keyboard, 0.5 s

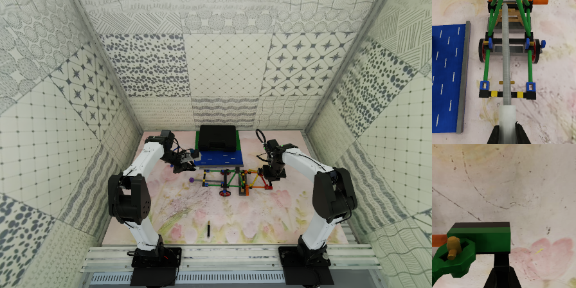R 272 797 426, 0 100 2, 100 0 -5, 10. L -115 706 441, 68 74 2, 1 2 -100, 15. Camera 877, -1 77 64, 100 1 0

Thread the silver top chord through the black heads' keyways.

R> x10 L> d7 f2 w1 e1 x15
